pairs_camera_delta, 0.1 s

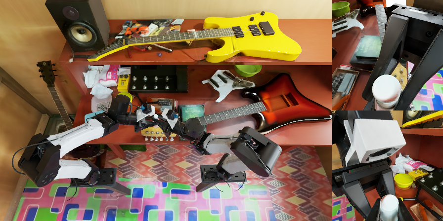R -47 32 829, -89 -39 23, 45 -79 42, 21. L -52 48 858, 89 10 45, 12 88 -45, 28. Camera 931, -1 -47 -88

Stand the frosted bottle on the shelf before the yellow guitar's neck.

R: position x=+2 y=-10 z=+4 rotation rx=+0.9 ry=+3.9 rz=+6.5 grip=-4 | L: position x=+0 y=-10 z=+9 rotation rx=-0.5 ry=-4.7 rz=-7.3 grip=-28
